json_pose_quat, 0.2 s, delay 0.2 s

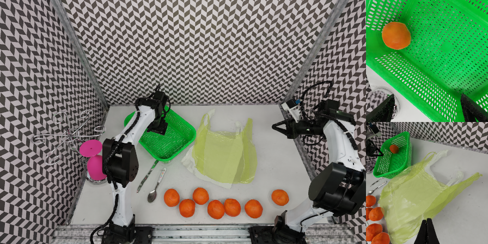R 366 -316 260, 47 67 -58, 60 -72 -35, 0. L 437 230 153, 26 22 -94, -17 -95 -27, 87. Camera -120 67 903, 63 1 -78, 0 -100 -1
{"right": {"position": [0.366, -0.316, 0.260], "rotation": [0.296, -0.858, -0.228, -0.352], "gripper": 0.000}, "left": {"position": [0.437, 0.230, 0.153], "rotation": [0.124, -0.979, 0.104, -0.122], "gripper": 0.087}}

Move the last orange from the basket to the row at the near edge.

{"right": {"rotation": [0.295, -0.858, -0.228, -0.352]}, "left": {"position": [0.521, 0.279, 0.128], "rotation": [0.215, -0.952, -0.144, -0.163]}}
